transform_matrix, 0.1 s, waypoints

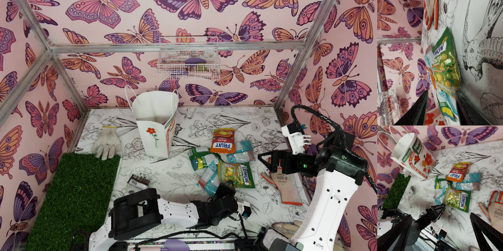R 223 -303 315, 59 52 -62, 30 -85 -42, 94. L 222 -202 65, 77 -49 -42, -34 24 -91, 45. Camera -112 -30 898, 63 -1 -78, -2 -100 0
right matrix: 0.746 0.304 0.593 0.223 -0.063 -0.853 0.517 -0.303 0.663 -0.423 -0.617 0.315; gripper: 0.094
left matrix: -0.545 -0.340 0.767 0.222 -0.838 0.240 -0.489 -0.202 -0.018 -0.909 -0.416 0.065; gripper: 0.045

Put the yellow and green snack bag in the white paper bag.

right matrix: 0.745 0.301 0.595 0.222 -0.064 -0.856 0.513 -0.302 0.664 -0.421 -0.618 0.315
left matrix: -0.544 -0.341 0.767 0.223 -0.839 0.236 -0.491 -0.203 -0.013 -0.910 -0.414 0.067
